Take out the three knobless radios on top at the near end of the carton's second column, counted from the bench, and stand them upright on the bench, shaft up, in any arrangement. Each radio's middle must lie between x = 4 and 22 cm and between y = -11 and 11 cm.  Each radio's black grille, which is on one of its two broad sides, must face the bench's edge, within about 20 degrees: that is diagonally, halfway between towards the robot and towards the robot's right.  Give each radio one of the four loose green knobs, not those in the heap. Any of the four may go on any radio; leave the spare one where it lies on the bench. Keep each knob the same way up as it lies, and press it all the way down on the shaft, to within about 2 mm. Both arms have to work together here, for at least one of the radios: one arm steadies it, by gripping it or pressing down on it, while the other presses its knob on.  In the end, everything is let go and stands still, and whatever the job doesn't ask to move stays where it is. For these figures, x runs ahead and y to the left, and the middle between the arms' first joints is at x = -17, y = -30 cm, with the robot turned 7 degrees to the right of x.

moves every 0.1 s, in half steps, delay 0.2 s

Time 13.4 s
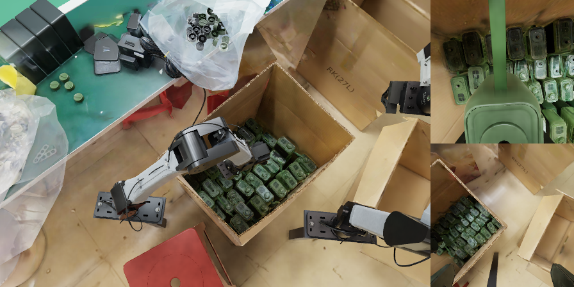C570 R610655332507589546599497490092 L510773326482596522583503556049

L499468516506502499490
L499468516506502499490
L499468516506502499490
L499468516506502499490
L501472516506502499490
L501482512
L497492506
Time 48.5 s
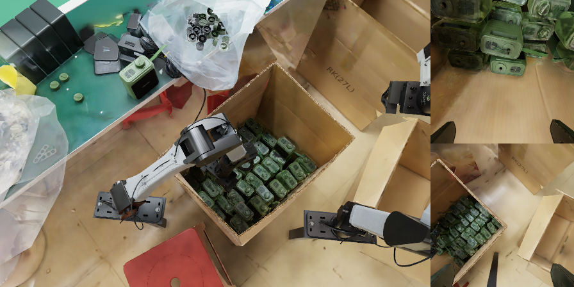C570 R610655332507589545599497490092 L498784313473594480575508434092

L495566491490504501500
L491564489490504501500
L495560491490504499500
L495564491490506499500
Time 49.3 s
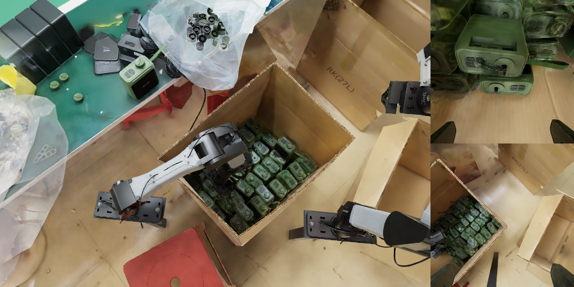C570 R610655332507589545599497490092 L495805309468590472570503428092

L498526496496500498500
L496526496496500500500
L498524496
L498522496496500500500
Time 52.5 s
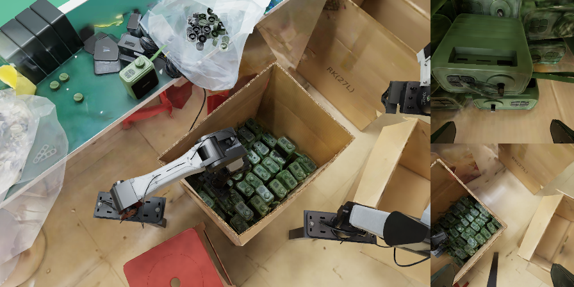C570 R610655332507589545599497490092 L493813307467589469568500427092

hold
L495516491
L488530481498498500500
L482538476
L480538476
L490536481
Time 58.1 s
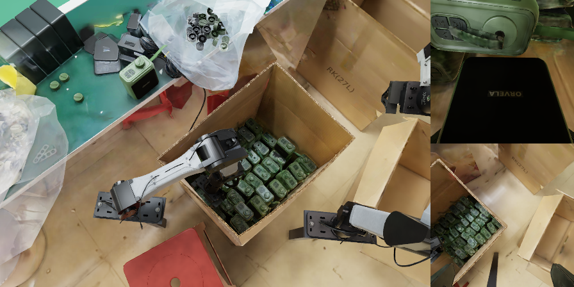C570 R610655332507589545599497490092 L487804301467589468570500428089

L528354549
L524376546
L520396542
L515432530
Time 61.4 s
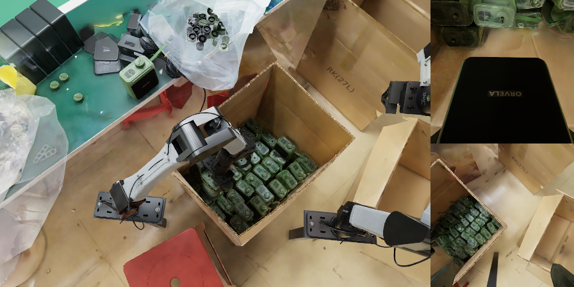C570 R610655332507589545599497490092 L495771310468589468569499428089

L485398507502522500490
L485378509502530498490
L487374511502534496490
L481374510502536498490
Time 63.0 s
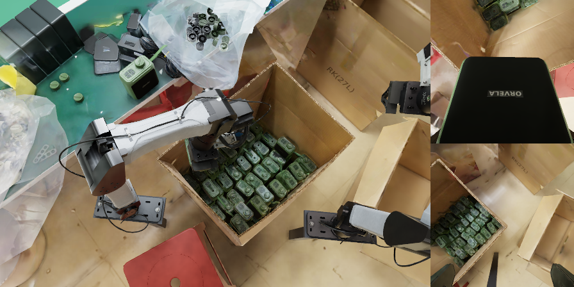C570 R610655332507589545599497490092 L484694315476597499524505403089

L488404517531524467490
L484402521535524471490
L480402522537524473490
L468404525540526480490
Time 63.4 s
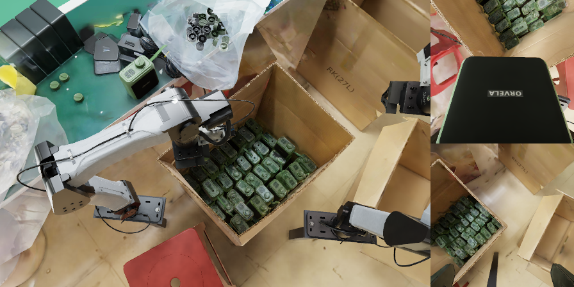C570 R610655332507589545599497490092 L481679315497599517515517403089

L457406528542526484490
L443414531545526494490
L433420534548526502490
L426442535543524516490
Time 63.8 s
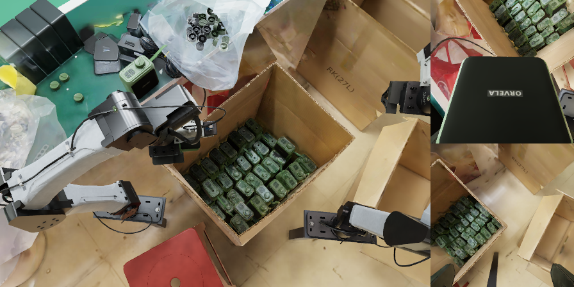C570 R610655332507589545599497490092 L473664317514593535507534406089

L424456535540524528490
L449474529528518527490
L445488527521516536490
L435498528518512542490
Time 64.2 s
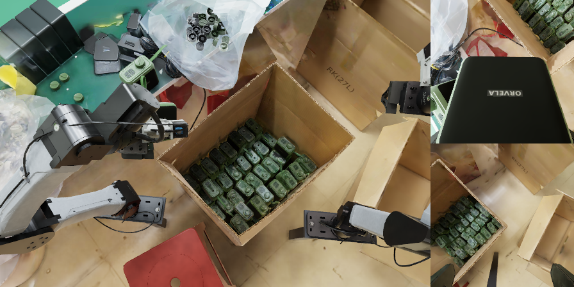C570 R610655332507589545599497490092 L460655320515584553496554416089

L447504525513510537490
L443506525508512543490
L437506528504510549490
L429508532497512556490
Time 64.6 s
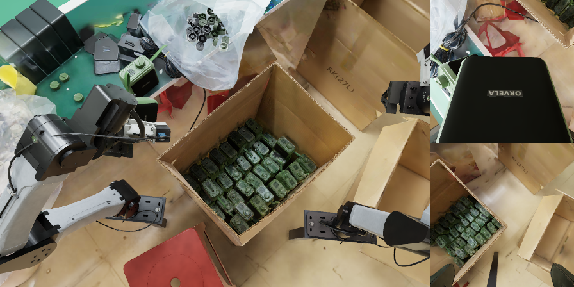C570 R610655332507589545599497490092 L449653322505580560484560422089

L431508532491514557490
L440510537483518557490
L448512541475520554490
L457514552467524549490
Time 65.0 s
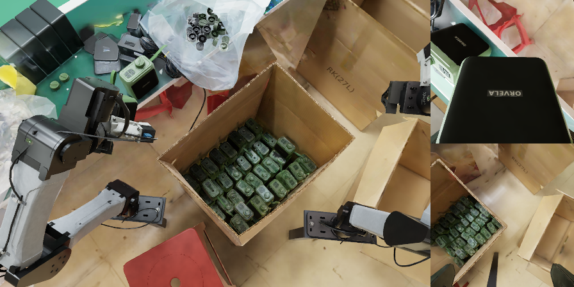C570 R610655332507589545599497490092 L437653325487579560470554422089

L462510561464528543490
L476508564467530531490
L488510561470528519490
L499512556475524512490
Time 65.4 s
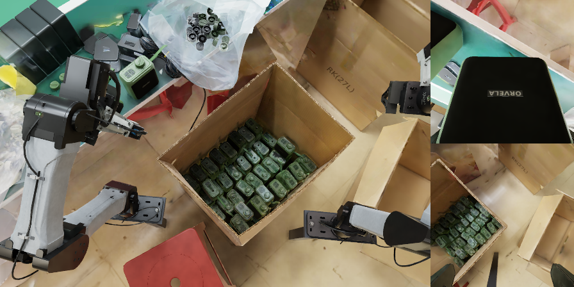C570 R610655332507589545599497490092 L428656330471583547454530417089

L504508549481520508490
L504512539486514505490
L505510531492508501490
L504512526492504499490
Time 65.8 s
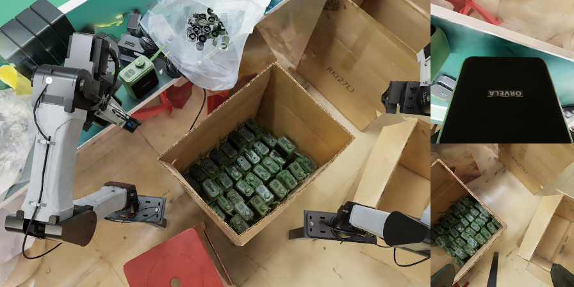C570 R610655332507589545599497490092 L426659337468587536444513418089

L506516527492502499490
L506518527492502499490
L506520525492500499490
L504518522492500497490
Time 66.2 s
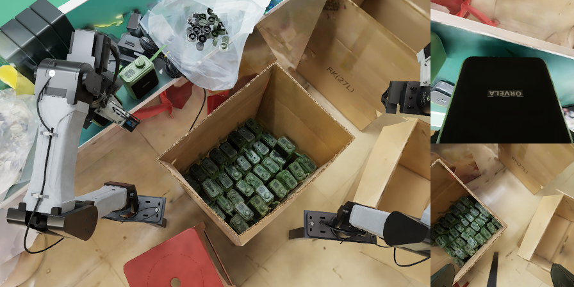C570 R610655332507589545599497490092 L426661338467588533442509419089

L504516520494500497490
L504514518
L506512519
L506512519
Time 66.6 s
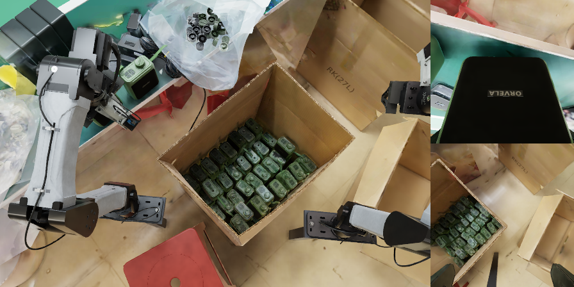C570 R610655332507589545599497490092 L426662338467589531442507419089

L506512519
L504512518
L504512518
L505510514
L503508512
L503508512
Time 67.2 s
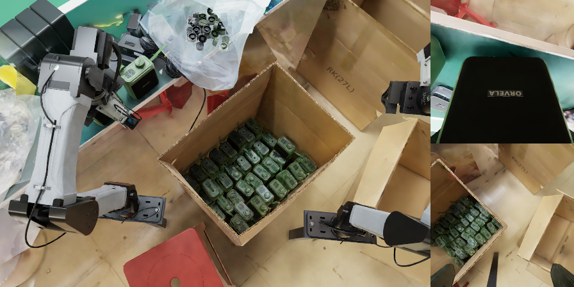C570 R610655332507589545599497490092 L426662339467589531442507419089

L503508510
L503508510
L503508510
L503508510
L503508510
L503508508
L501506506
L502504504
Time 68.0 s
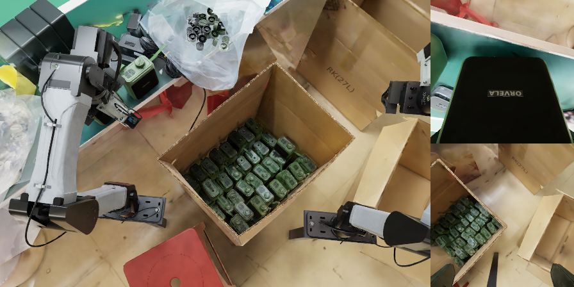C570 R610655332507589545599497490092 L427663340468590531442507419089

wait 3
R490502499502498500500 L500506500498500502490
R480502498504498502500 L500512500494500501490
R452506494508494503500 L498516500492500501490
R429508489512490505500 L498518498492500501490
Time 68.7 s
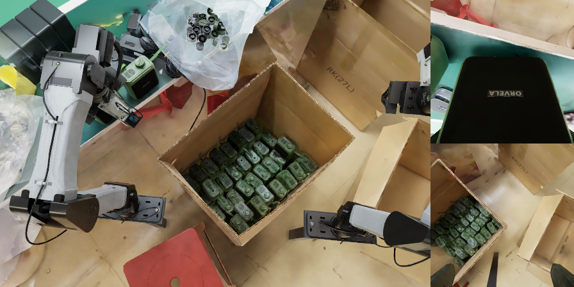C570 R610655332507589546600497491092 L427663341468590530442506419089

R445506487510494505500 L498512498
R445508487509498507500 L498510496
R435512490509496507500 L498510496
R429516489509496507500 L498510496
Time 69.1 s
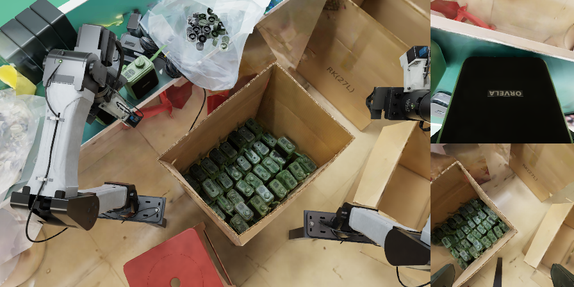C570 R600655331502586552600499498092 L427665341468590528442505419089

R431514488511498507500 L498510498496500502514
R431514486511500507500 L498510496
R435514486509500507500 L498510496
R437514488509502507500 L500492498504500500500
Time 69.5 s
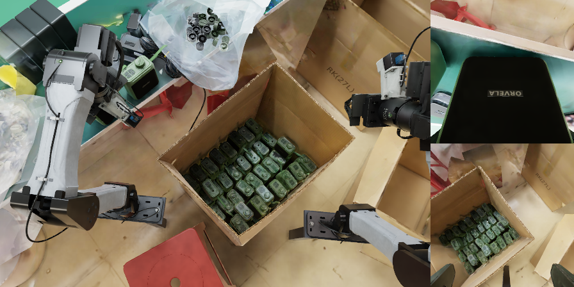C570 R586656329494581558600503507092 L427665341468591528442504419090

R435516490511502507500 L500476500510500499500
R439516490511502507500 L500468500512500499500
R441516491512502505500 L500454500518500498500
R438514492512502505500 L500440500524500496500
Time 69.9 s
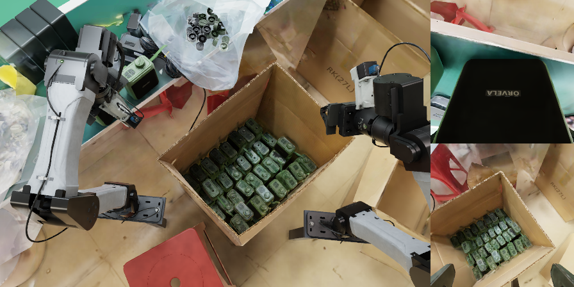C570 R572658327486577563599506515092 L427666341468591527442504419092

R442514493512504505500 L498438498526500496500
R442514495512504505500 L496432500526498496500
R438514494514504505500 L494428501529498495500
R442514497514502505500 L494430501527496494500
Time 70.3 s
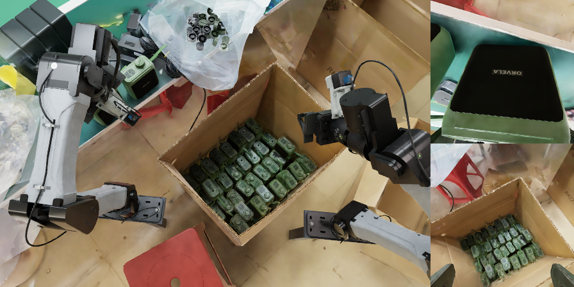C570 R558659325478571567597509522092 L427660341469588535442511419092

R442518497514502503500 L488444501521492486500
R438520496514502501500 L484458503518486478500
R440520496512502501500 L486470505513486473500
R440520498512502501500 L491478507511488469460
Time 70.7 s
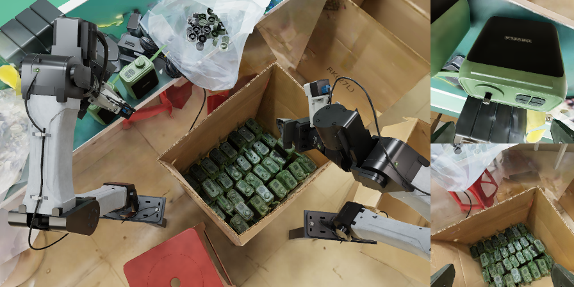C570 R545660324471564571595512529092 L424652342469585543447522418092

R436518498512502501500 L495486512509488467460
R440518496510502499500 L499490512509488467472
R438522496510502499500 L499494514507488467489
R434520498512502501500 L497494514507484465495
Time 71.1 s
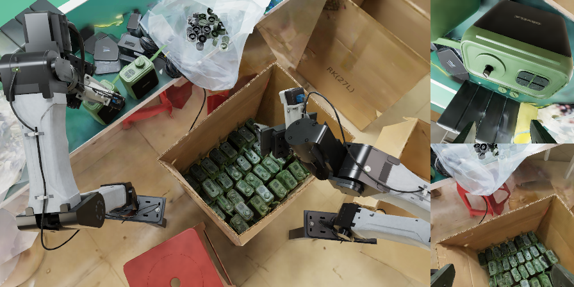C570 R532661322465559573593513534092 L419650343476587543460532414050

R438520498510500499500 L495494514509484465500
R438522498510500499500 L495498514507482465500
R432520498512500501500 L493500515507482463500
R434518496512498499500 L492502517507484465500
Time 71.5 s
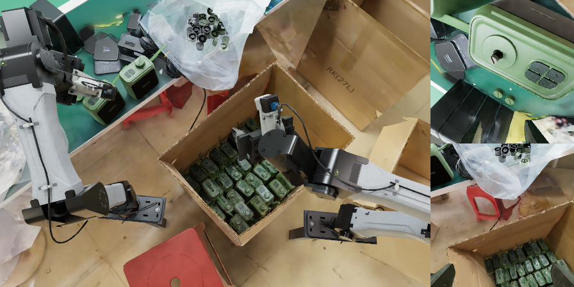C570 R519663321461554575591513538092 L416652344485590542474537411042

R434520496512498497500 L492504517505482464500
R430514498514496499500 L494504518507482465500
R432508500514496499500 L494502518507482465500
R430506500516494499500 L497504516507482465500
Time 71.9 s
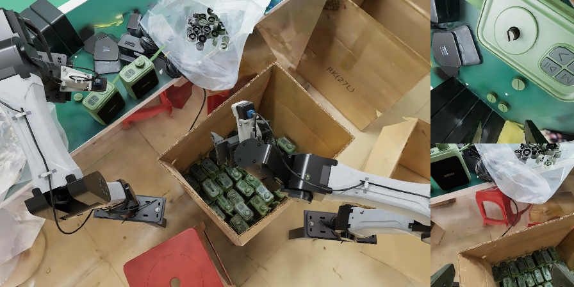C570 R506666320457549576590514542092 L411655346495591540491540409042

R424498501518494502500 L498506518505482462500
R426492499518492502500 L501506516505482464500
R424492501518492502500 L503508514505482462500
R419490503520492504500 L503508512503480462500
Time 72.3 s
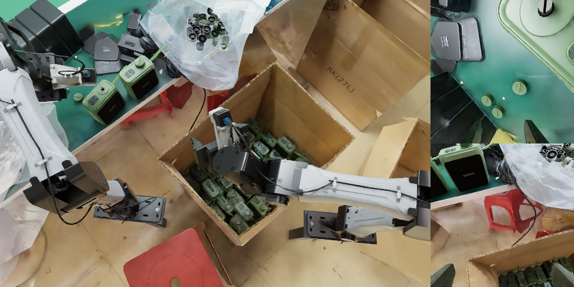C570 R494670320452543576587513547092 L408657348505591541507540409042

R421492503520492504500 L505512511503480462500
R421498503520490502500 L509516511502480460500
R417498504520488502500 L511518509500480460500
R421496505520488500500 L509514509501480462500
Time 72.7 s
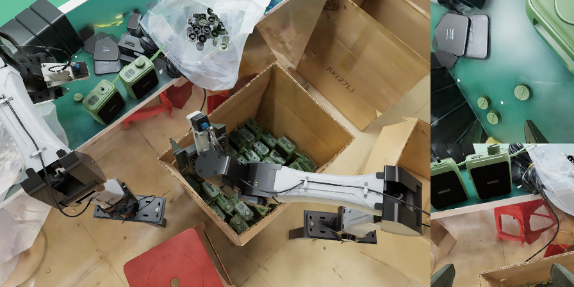C570 R480671320446534577584513553092 L406659349514589543522539411042

R417498504520484500500 L511516509500480460500
R411498506522482502500 L511516507500480460500
R413498504520482502500 L513514507500480462500
R415504510522480502500 L513516507498480460500
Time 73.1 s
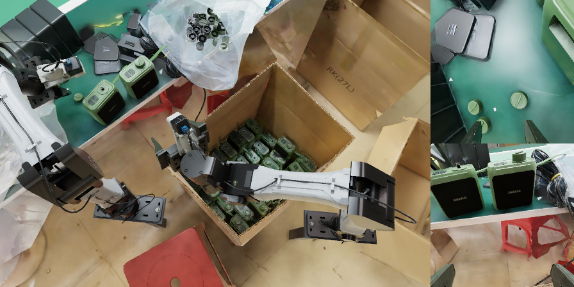C570 R468672323441525577580510559092 L405663349524587544537533413042

R412500518524478504500 L513518507498480458500
R420500517524480502500 L513518507498480462500
R433504526522482500500 L515516507496482461500
R445500529520484502500 L513510509497482466500
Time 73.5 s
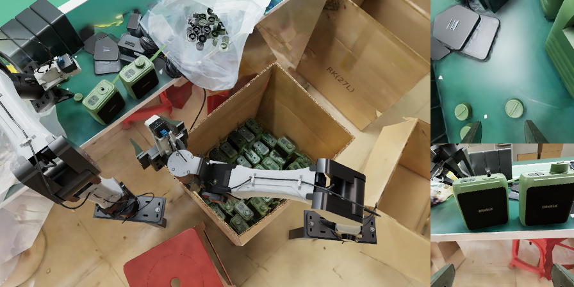C570 R454673324432514572574508567092 L405667349534583544551524417042

R451496530520484504500 L511510509497484466500
R458496524518486504500 L511508507497484470500
R468498515512488501500 L511502507498488476500
R473498514510492499500 L512504505498492480500
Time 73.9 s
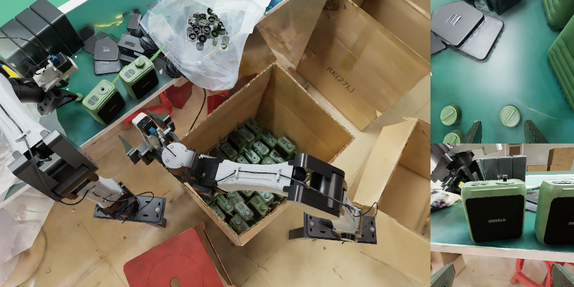C570 R446674328427506568568503573092 L405670350541579545560514421042

R476494516508494501500 L510508505498494482500
R478492518508496503500 L510512503496494482500
R480496520506496503500 L508512505495494484500
R480498520506496503500 L508510505495494484500
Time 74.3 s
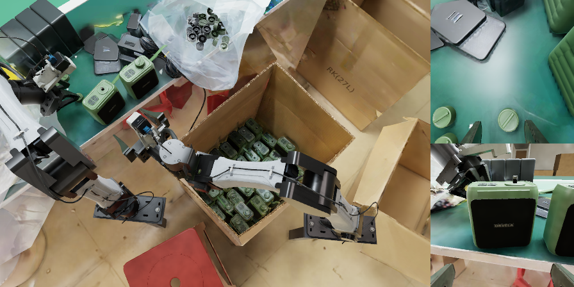C570 R442674329424503565565500576092 L406671350545577545563508423042

R480498520506496503500 L508512505495496484500
R482496516506498503500 L508508505497496486500
R487496513 L508504503499496488500
R491494511 L508498503501496490500
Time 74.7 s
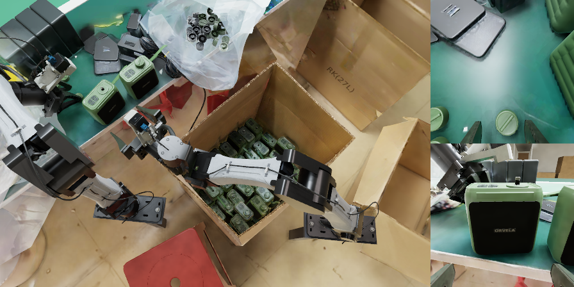C570 R440674331423502564564499577092 L406674350547577543564503423042

R493494509 L508496505501496490500
R495496510 L508494505501496492500
R497498510 L508494505501498492500
R497498508 L508494505501498492500
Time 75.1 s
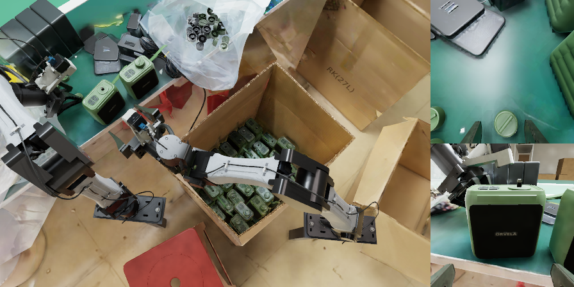C570 R439674331423501563563499577092 L406675350548577543565502424042

R497500508 L508494505503498492500
R497500508 L507494507503498492500
R497500508 L508494505503498492500
R497500508 L508496505501498492500
R497500508 L508496505501498492500
R497500506 L508496505501498492500
L508496505501498492500
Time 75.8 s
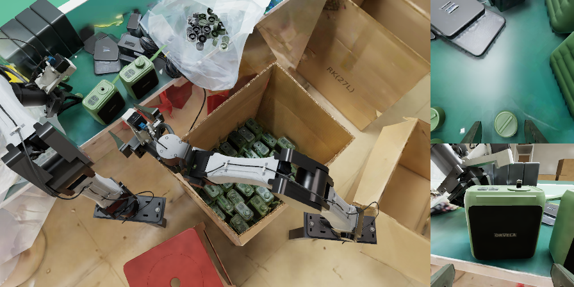C570 R439674332423500563563499577092 L406674350548576543565502424042

L508496505501498492500
L506496505503498494500
L504496504
L504498500
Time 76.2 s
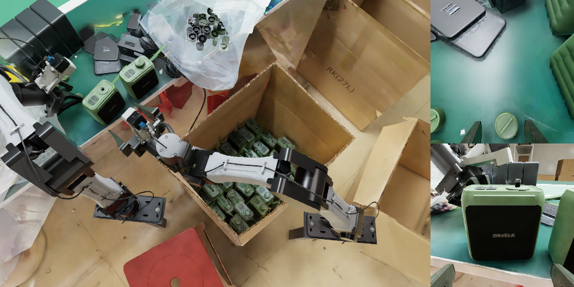C570 R439674332423500563563498577092 L406674350549576543565501424042

hold
hold
hold
hold
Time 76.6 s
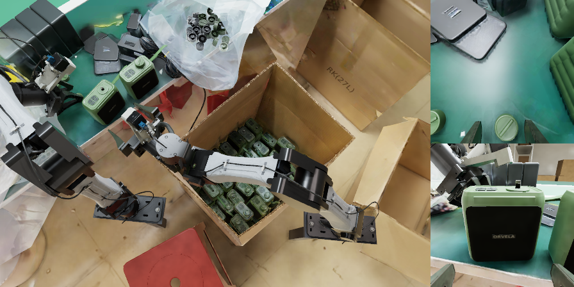C570 R439674332423500563563498577092 L407674350550575544565501424042

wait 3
R491496509500498500500 L500504500498500500500
R480494518 L500508498
R478496522 L502514498498500498500
R478504520 L502518498
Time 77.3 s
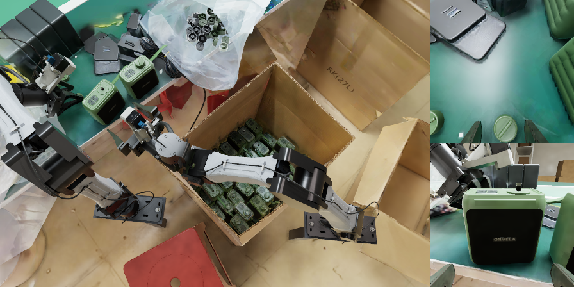C570 R438673333422499563563499578092 L407674350550574544566500425042

R478508516 L500518500
R476508516 L500516500498500500500
R478506516 L500508500
R478506518
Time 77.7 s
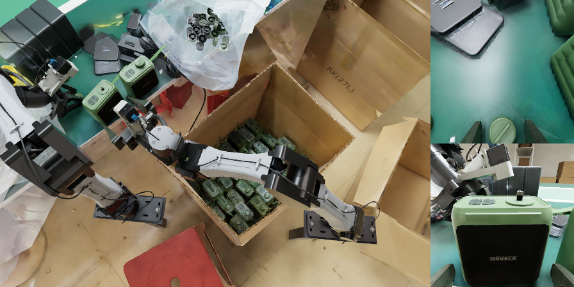C570 R434672336422499563563499578092 L407678350552574543566498425042

R480506518 L498502502500500502460
R478506518 L498502502500500502460
R487506513 L498476500504498504478
R493508505 L498452500507496507478
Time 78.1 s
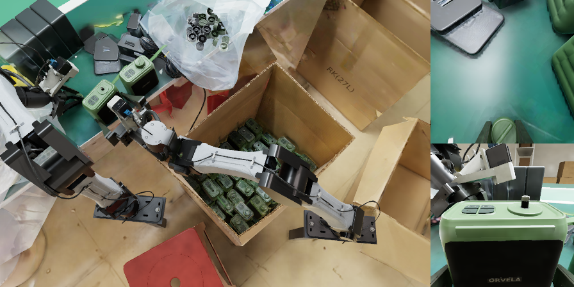C570 R430672339422499563563499578092 L407678350552574543566497425023

R500508502 L496422504515494513478
R500508500 L495398506524490522490
R500508500 L498394504528490525490
R500508502498498498483 L508394499526488520490
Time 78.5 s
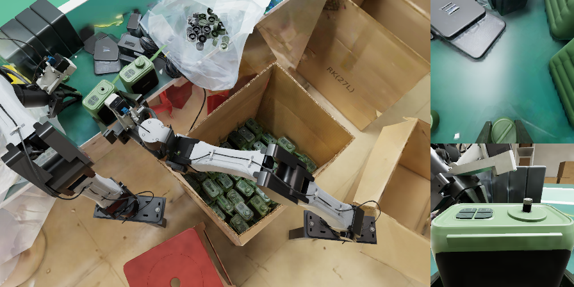C570 R429672340422499563563499578092 L407673350549574545567500426023

R500508502498498498483 L514396499525486516490
R500508500498498498487 L518398498523486512490
R500508502498500498487 L541410492514484503490
R500508500498500498487 L561422490507482495490
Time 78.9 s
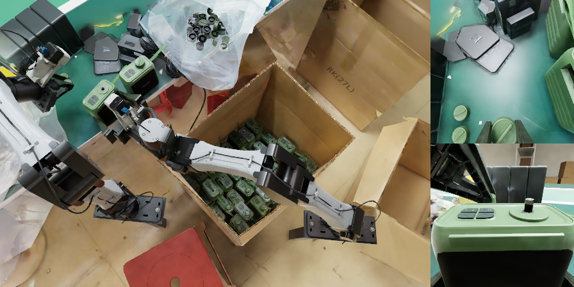C570 R428672340422499562562499578089 L408659350538573557571516432023

R500508500 L569436488501482488490
R502506502 L566454484495482487490
R500506500 L558472483491484489490
R500506500 L550486484489484491490
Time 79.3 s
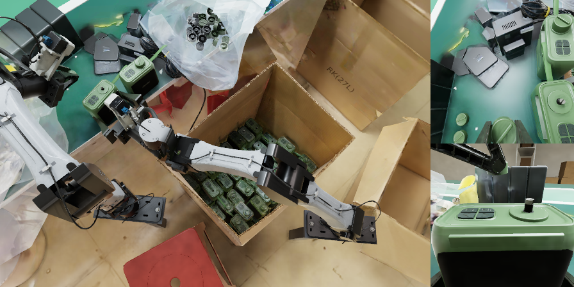C570 R428672340422499562562499578089 L417649348536569562576517437023

R500504500 L539494486489486493490
R500504500 L531500489490488495490
R500504500 L521502492492490497490
R502504502 L515506493492490499490
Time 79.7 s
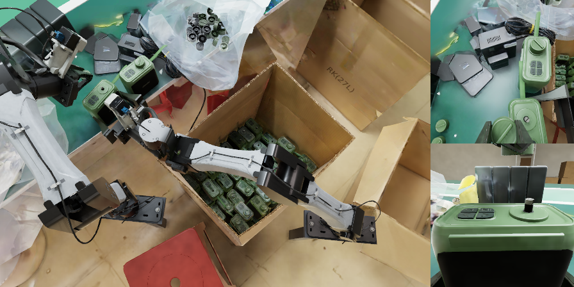C570 R428672340422499562562499578089 L426646346538570561580509440023

R500504500 L511510493494492501490
R500504500 L509512493494494503490
L509512493496494504490
L509510495496494504490
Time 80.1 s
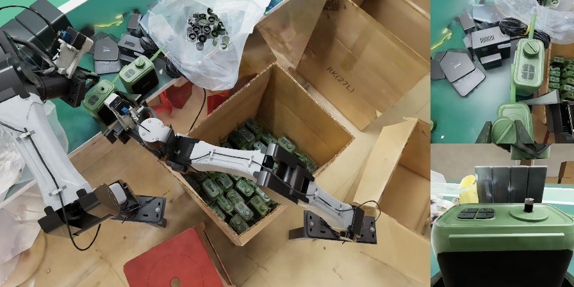C570 R428672340422499562562499578089 L429648346538571559582504443023

R502504500 L505506494498496504490
R502504500 L500502496499496506490
R502504500 L498500498499498506490
R502504500 L498500496499498506490
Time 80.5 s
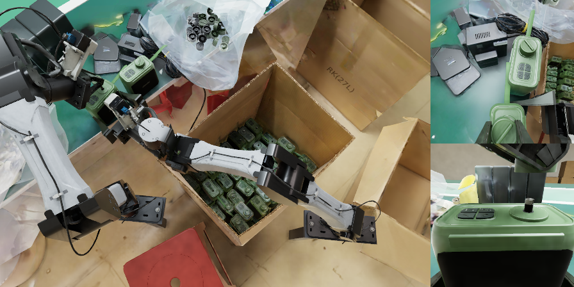C570 R428672340422499562562499578089 L431649345538572558583502444023

L498498496501498506490
R502504500 L498498496501500506490
R502504500 L498498496501500506490
L498498498501500506490
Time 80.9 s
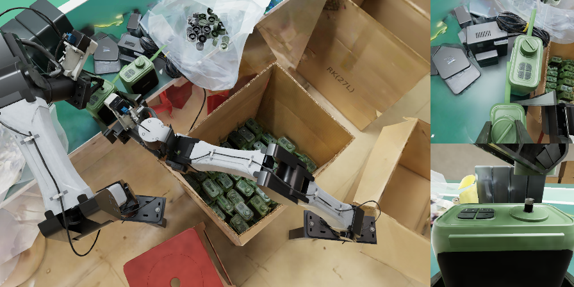C570 R428672340422499562562499578089 L431650345538572558583501445023

L498498498501500506490
L498498498501500506490
L498498498501500506490
L498498498501500506490
L498498498501500506490
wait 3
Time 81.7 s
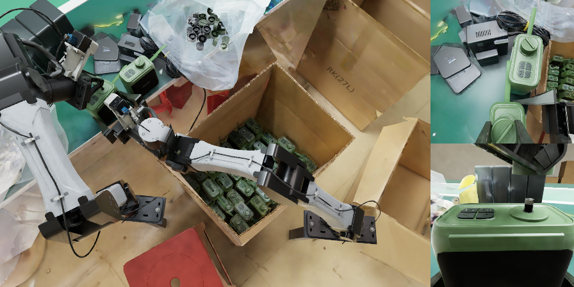C570 R428672340422499562562499578089 L431650345536573558583503445023

hold
L502506500498502500490
L502514500
L502522500494502497490
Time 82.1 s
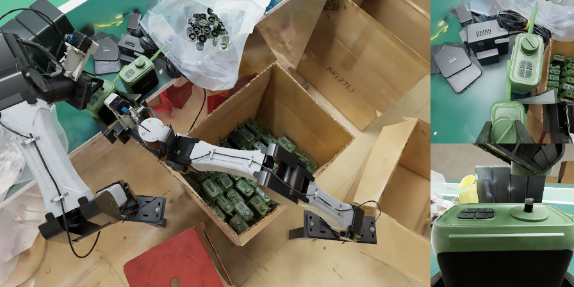C570 R428672340422499562562499578089 L431650345536573558583503445023

L502524498492500495490
L502524496492500495490
L502524496492500495490
L502516498494500497490
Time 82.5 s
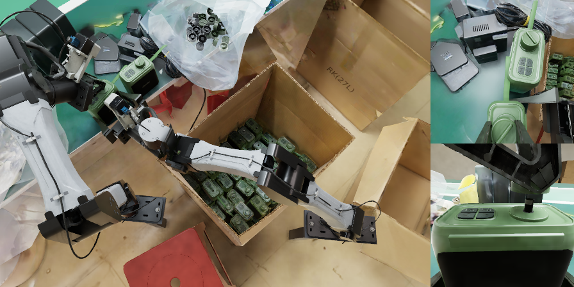C570 R428672340421499562562499579089 L431653344537574556583501444023

L500516498494500497490
L500520496492500497490
L500522496492500497490
L500526498490500495490
